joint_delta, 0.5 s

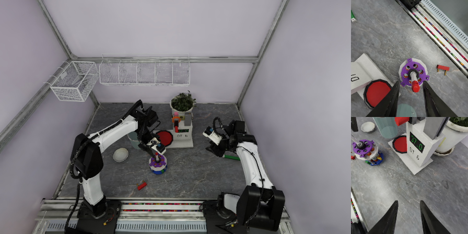R joints -8 70 55 -56 -35 -58, 270 -248 171, 38 53 -76, 82 -58 1, 43. L joints -35 109 94 -77 30 97, 238 36 155, -32 -38 -87, -75 66 -2, 43. Camera -132 -64 886, 64 0 -77, 0 -100 0

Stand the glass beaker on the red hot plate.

R500500500500500500499 L707450442558497374486
